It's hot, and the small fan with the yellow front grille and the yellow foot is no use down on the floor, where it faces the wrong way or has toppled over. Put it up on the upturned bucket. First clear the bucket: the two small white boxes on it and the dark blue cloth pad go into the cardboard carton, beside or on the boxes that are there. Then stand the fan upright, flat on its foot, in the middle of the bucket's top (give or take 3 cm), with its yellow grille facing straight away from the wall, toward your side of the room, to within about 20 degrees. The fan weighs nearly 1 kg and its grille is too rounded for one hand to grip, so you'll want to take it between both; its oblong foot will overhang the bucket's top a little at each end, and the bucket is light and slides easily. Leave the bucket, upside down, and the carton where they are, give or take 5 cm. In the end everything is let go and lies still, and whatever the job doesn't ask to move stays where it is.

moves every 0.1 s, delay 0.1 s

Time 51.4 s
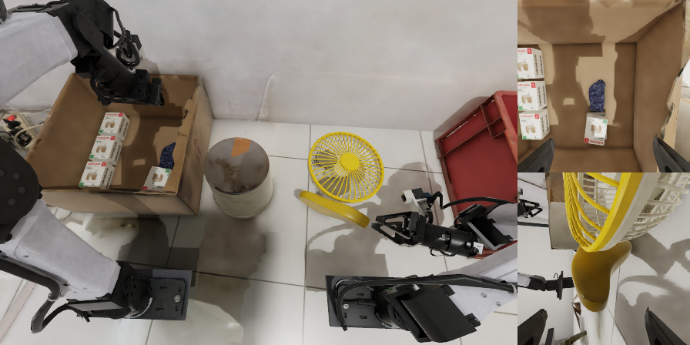C566 R573653283411530534532595501090 L426611350498595532600504494088

R495498501
R497498500
R497499499
R497499499
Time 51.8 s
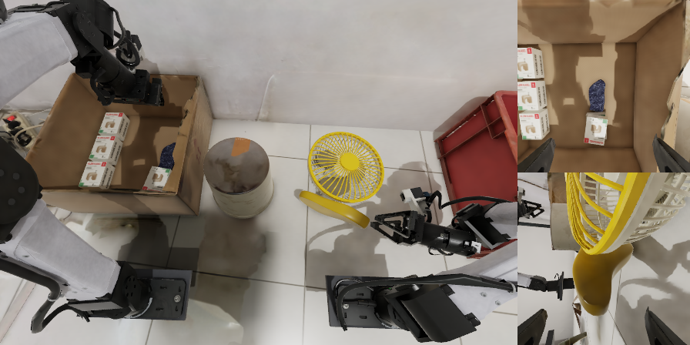C566 R573652284411528535531595502090 L426611350498595532600504494088

R498500499
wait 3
R492501503
R485502506499500502500
R487501506
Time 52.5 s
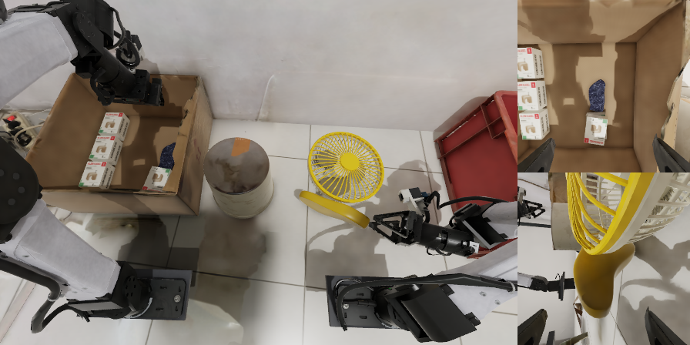C566 R571652284410528534530595502090 L426611350498595532600504494088

R489502507499502501493
R491503507499503500493
R489503507
R494501507
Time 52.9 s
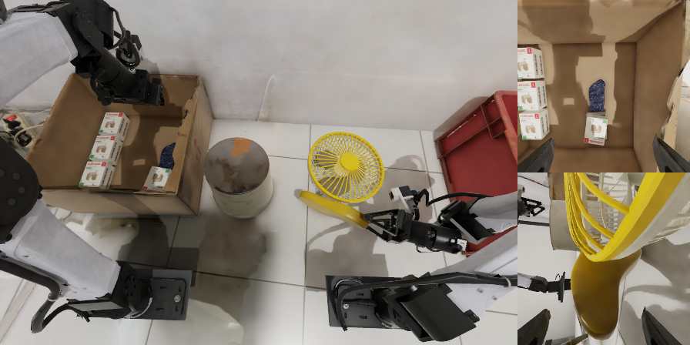C566 R566653285410527533529596502084 L426611350498595532600504494088

R496501506499502501495
R496501506499502500495
R494502506
R493502505
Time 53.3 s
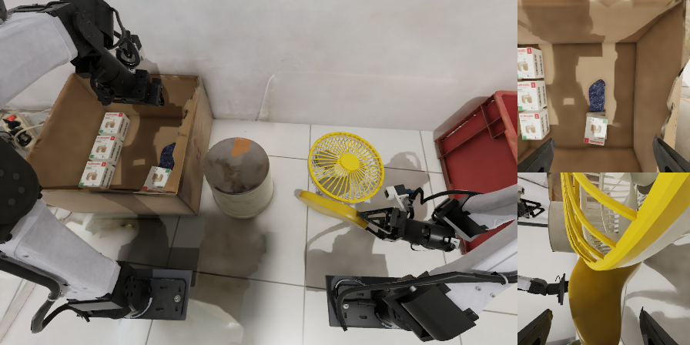C566 R563654287410526534529596502080 L426611350498595532600504494088

R495501506
R498501505500502500490
R500500504500502500490
R502500503500502500495
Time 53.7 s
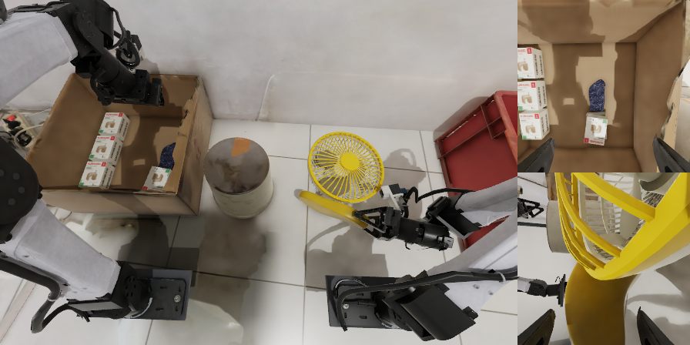C566 R561654287410526534528596501073 L426611350498595532600504494088

R502500503
R502500502
R502500502
R502501502500501499460
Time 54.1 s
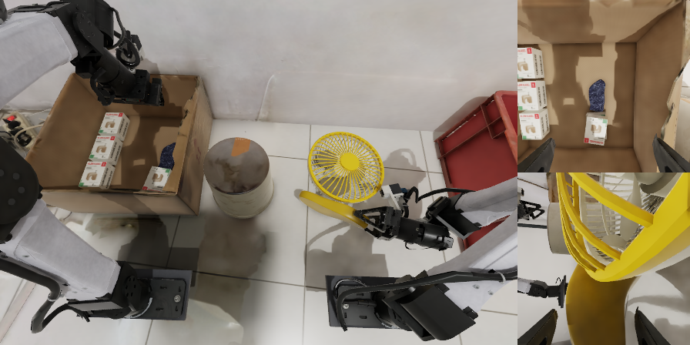C566 R561654288410526534528596501071 L426611350498595532600504494088

R502500501500500499460
R501499501500500500460
R502500501500500500460
R502500501500500500460
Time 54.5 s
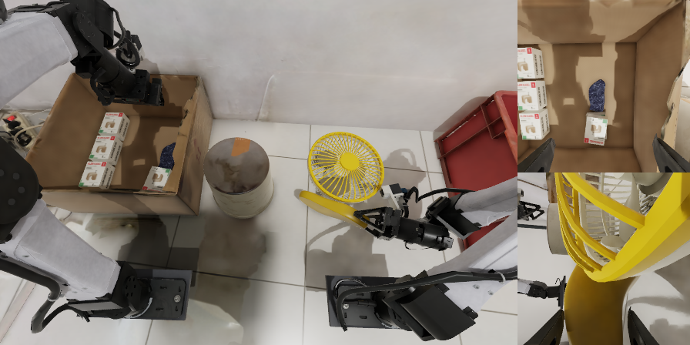C566 R561655288410526535528596501057 L426611350498595532600504494088

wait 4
R505500505506502496490
R510500510512504492490
R515500515518506488490 L502493499499499500500
R520500521524507484490 L504485499498498500500
R522500522526506483490 L513472501497496497500
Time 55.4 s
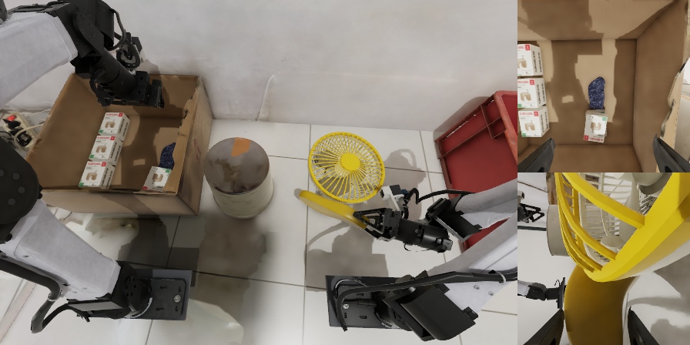C566 R561655288411527537529596502057 L426612348499596528600503494088

R525501524528505481490 L523461506499495495500
R524501522527504481490 L526463507499495494500
R525503521528503479490 L534477508497495490500
R528504523530502476490 L541489509495495486500
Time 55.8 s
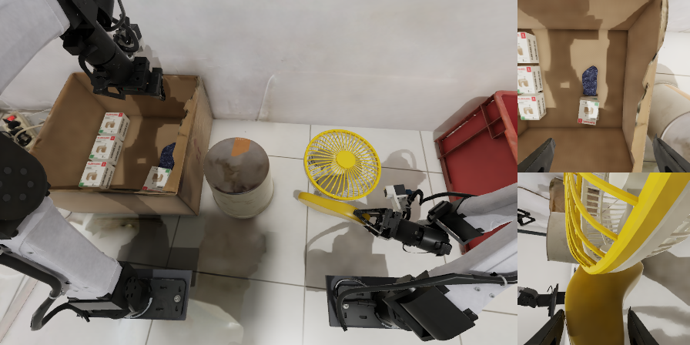C566 R562654289415527545533594507057 L432602346501598522600500497088

R529505523530501475490 L544497508494495484500
R530507522530500474490 L546503509494495483500
R530509521530500473490 L547506511495494482500
R530511520530499471490 L548510511495494482500
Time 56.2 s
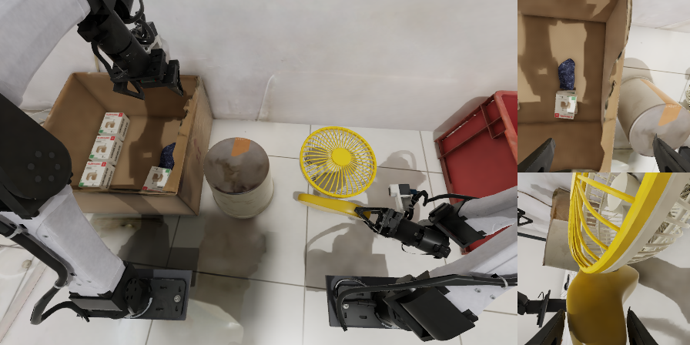C566 R563654292419526552538591515056 L444602347513598513599487501088

R529512519529498470490 L548513510494494481500
R530514517528497468490 L548514511494494481500
R531516517527496466490 L548515513495493481500
R530516516525495466490 L538509511497494485500
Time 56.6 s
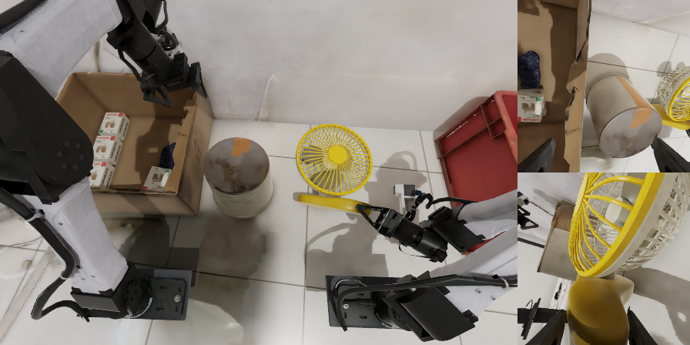C566 R565654295424522561543588522055 L457609348527596506596472508088

R532518516525494464490 L538510510497494485500
R533521516525494461490 L539513509496493485500
R534523516526494459490 L544521507493493484500
R533524515523493459490 L537521501492494487500
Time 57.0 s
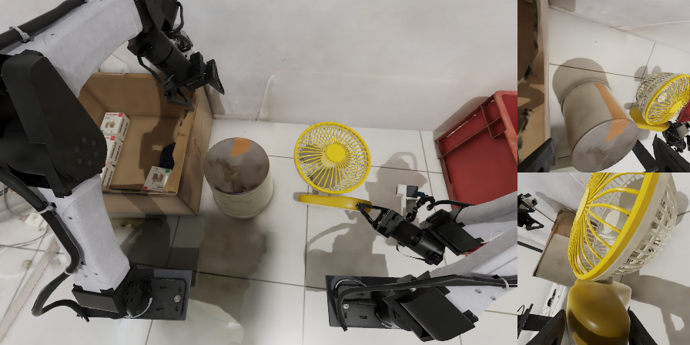C566 R566654296428519566546585527055 L467612352539592508591460513088

R533526513522492458490 L537522500491493487500
R534529514522493456490 L539520502492491486500
R535532514522493453490 L544523502492490485500
R534533512519493455490 L537520498491491488500
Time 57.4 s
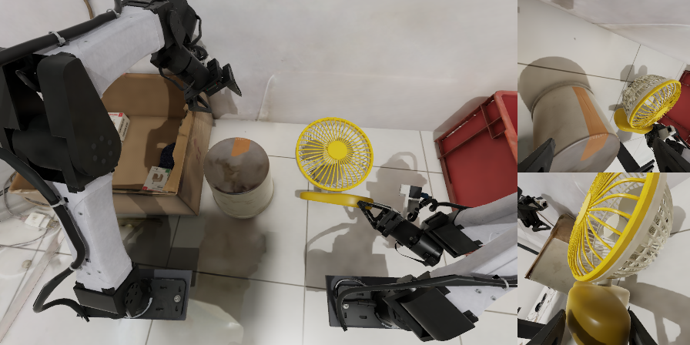C566 R568653299431515571552578534055 L478618355549587508584450520088

R532536509514493455490 L538518496490490488500
R530540508512494455490 L540515500491488488500
R531543508512495454490 L546516499490487487500
R527543504506496459490 L536515496489490490500
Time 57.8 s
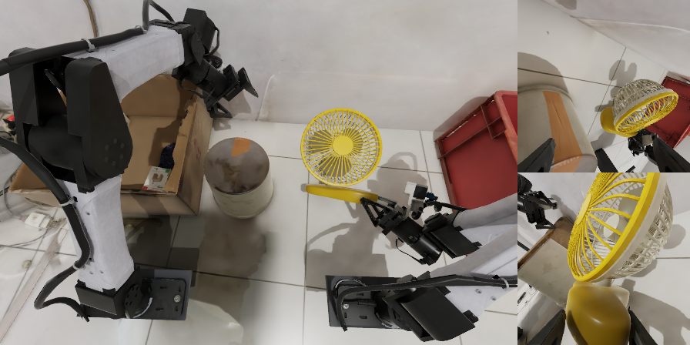C566 R571653302435510575562564545055 L490623356558581511576442529088

R525545502502497461490 L536514493488490491500
R524545503501498462490 L539512496489489491500
R523545503501499463490 L545512496489488490500
R520541501498500469490 L538512493489491492500
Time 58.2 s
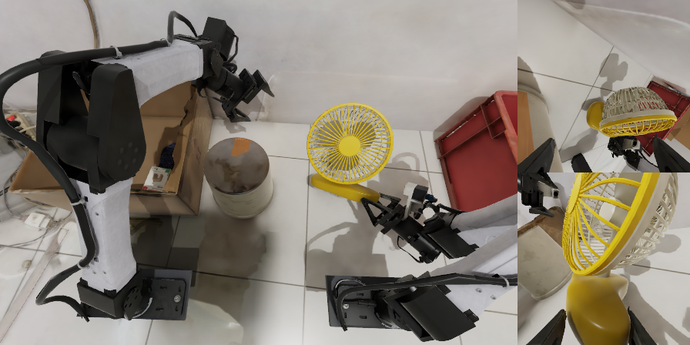C566 R574658304437514576573544552053 L502625357564576513567437539088

R517533501499502476460 L536516490488492493500
R515526501501503481460 L537518491488493493500
R513525501501504484460 L542520490488493492500
R510521499498504489460 L535518489488495494500
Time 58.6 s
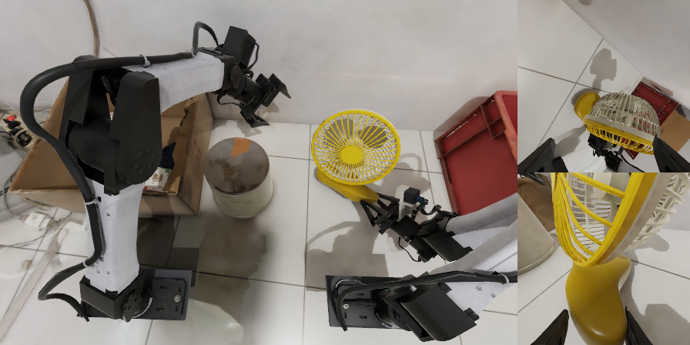C566 R577665305441522578581523554049 L514628356568572513560435547088

R510521500498504491490 L533520488488496494500
R512520502499505491490 L533521490489497493500
R512520502501505490490 L538523489490497492500
R511517501499505493490 L533518489491499494500
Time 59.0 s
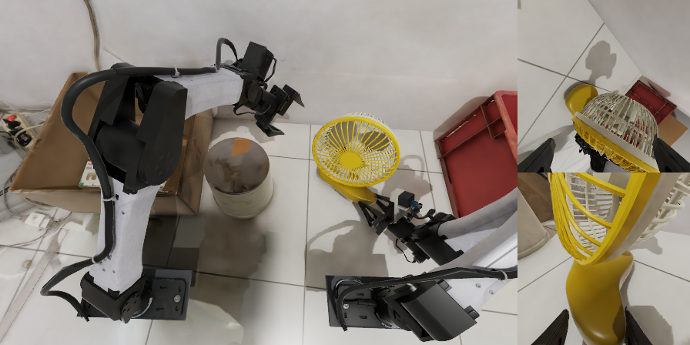C566 R578669305444523580583513554049 L524635353571569510554437555088

R510516502499505494490 L532519487491499493500
R511514503501505493490 L530519491493498492500
R511514503500505494490 L529520491493498492500
R511512503500505495490 L524522487491499494500
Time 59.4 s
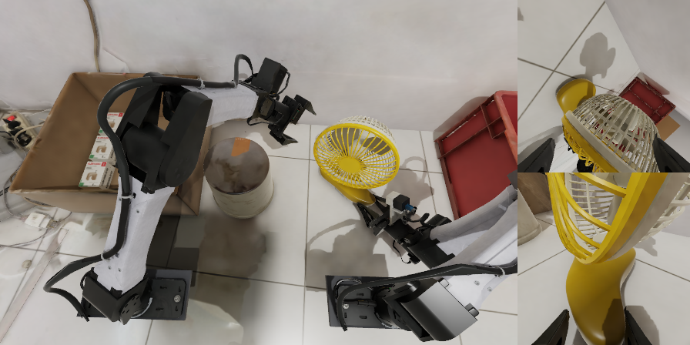C566 R579672305447523582585506553048 L533641351576565508549435559088

R512510504500505495490 L519521487491500495500
R512509504499504496490 L515518490493499495500
R512507504498504496490 L513514493494499495500
R512506504498504496490 L512514492494499495500
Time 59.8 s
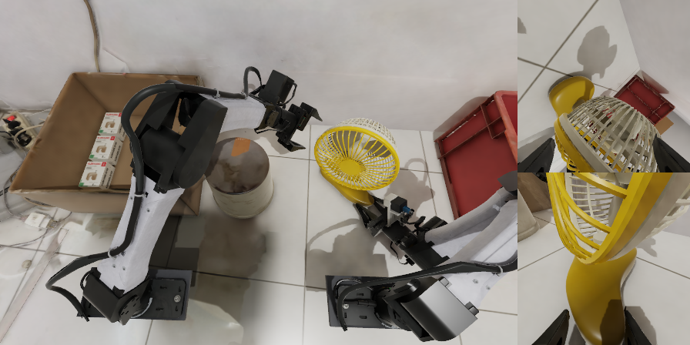C566 R578674305448522583585504552048 L539646349579561507545436562088

R512506504499504496490 L510515491494499496500
R511506504499504495490 L509516490494499496500
R510505503498503496490 L509516489495500497500
R508504502499502497490 L509515490495500497500
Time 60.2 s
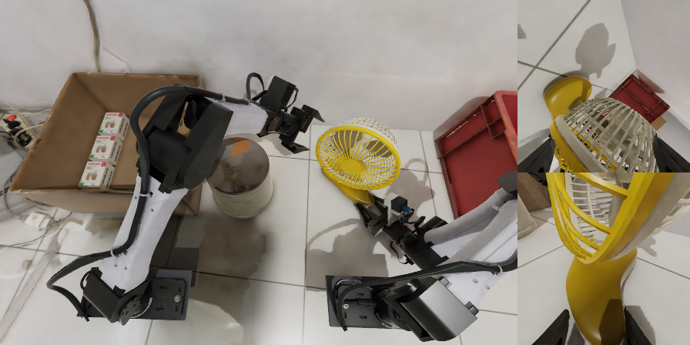C566 R579674306449522583586504551048 L541648349581558508540434564088

R507503502499502497490 L508514490495500497500
R506502501499502497490 L506512491495500498500
R505501501 L503511492495501499500
R503500501 L503509493496501499500
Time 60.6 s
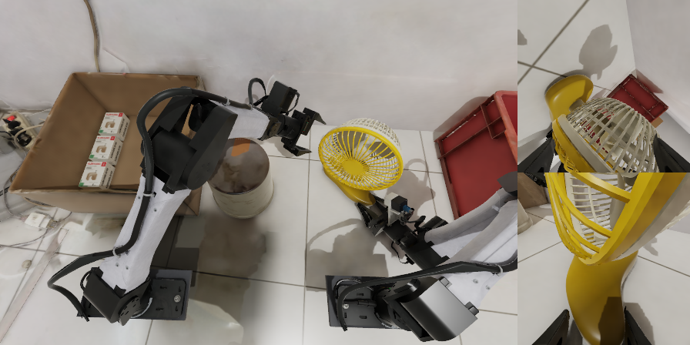C566 R580675306451525584587503550048 L543649348582556509538435565088

R502498501 L503508493497502499500
R500497501 L503507493497502499500
R500496501 L503508494498502499500
R500496500 L503506495
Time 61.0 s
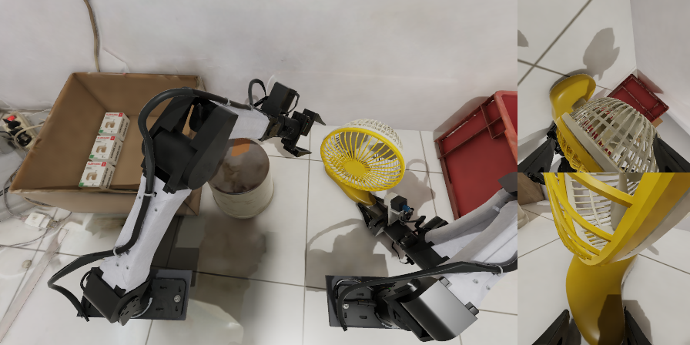C566 R581676306452526584587502549048 L543650347582556507538436566088

R500496501 L503503496
R501497501 L502499498
R501497501
R501497501
